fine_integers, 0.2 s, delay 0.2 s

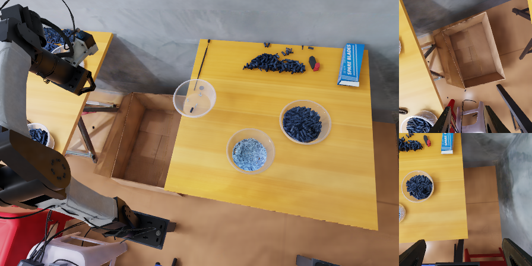R 269 -347 811, 47 0 -88, -2 -100 -1, 92. L 330 477 699, 26 2 -96, -25 -96 -9, 40. Camera 65 20 1221, 33 20 -92, 24 -96 -12
26916,-34737,81099,-30436,283,-7553,9220,32992,47735,69941,-30312,4110,-3996,4015

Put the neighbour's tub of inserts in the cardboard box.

26917,-34737,81100,-30436,283,-7554,9220,35609,53002,68037,-29153,6080,-3678,3992
